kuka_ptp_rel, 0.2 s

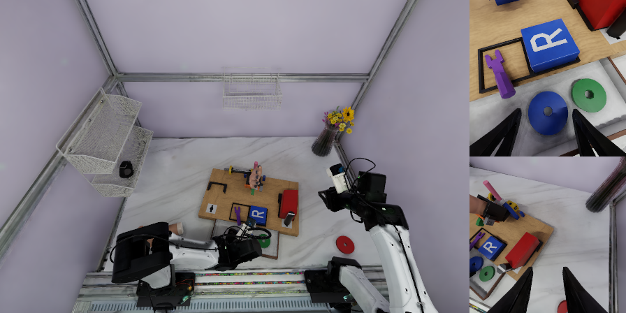R joints -9 49 51 -49 -20 -19, 254 -283 218, 68 23 -70, 31 -95 0, 41. L joints -77 88 34 -4 -31 -37, 152 13 35, 59 -33 -74, -52 -86 -3, 75. Camera -119 71 883, 63 -2 -77, -2 -100 1

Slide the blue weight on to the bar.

R: GRIP(42.1)
L: PTP_REL {A1 0.00, A2 1.28, A3 -0.58, A4 1.95, A5 -0.05, A6 0.10}
L: GRIP(75.7)
